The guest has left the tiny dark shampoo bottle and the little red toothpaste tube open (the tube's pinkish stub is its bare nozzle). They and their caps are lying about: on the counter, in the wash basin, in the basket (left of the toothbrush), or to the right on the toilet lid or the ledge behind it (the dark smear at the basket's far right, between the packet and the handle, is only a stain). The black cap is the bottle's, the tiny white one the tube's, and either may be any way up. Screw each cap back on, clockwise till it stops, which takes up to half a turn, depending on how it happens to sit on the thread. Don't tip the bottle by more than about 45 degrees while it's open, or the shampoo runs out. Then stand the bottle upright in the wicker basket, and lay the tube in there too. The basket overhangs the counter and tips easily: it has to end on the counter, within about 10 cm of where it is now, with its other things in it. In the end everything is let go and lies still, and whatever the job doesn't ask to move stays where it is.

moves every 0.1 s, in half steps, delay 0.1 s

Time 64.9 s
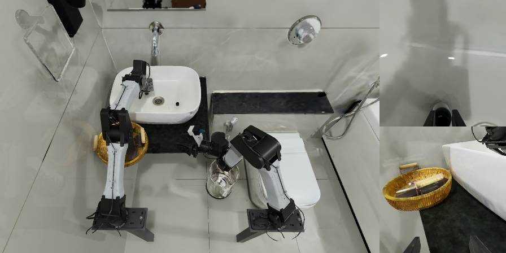C556 R486705371407507536537511592051 L438706454494577563599500510014

L498512492496500500492
L498512492496500500493
L498512492494500501495
L498510492494500501495
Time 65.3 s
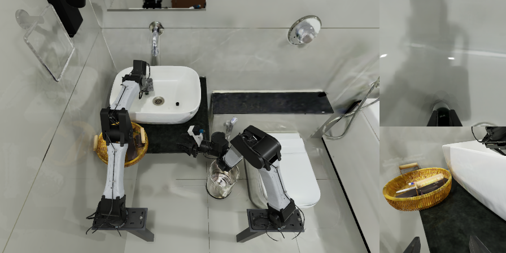C556 R486705371407507536537511592051 L438706454494577564600500510013

L496510493494500501504
L498510492
L498510492
L497510495
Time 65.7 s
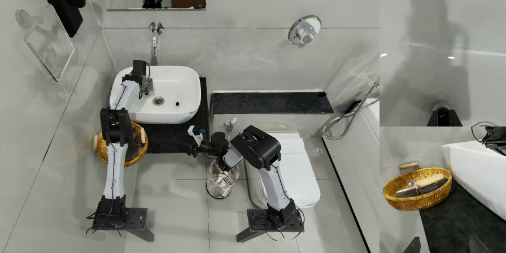C556 R486705371407507536537511592051 L438706454494577563600500510013

L498510496
L497510499
L499508503
L498508505
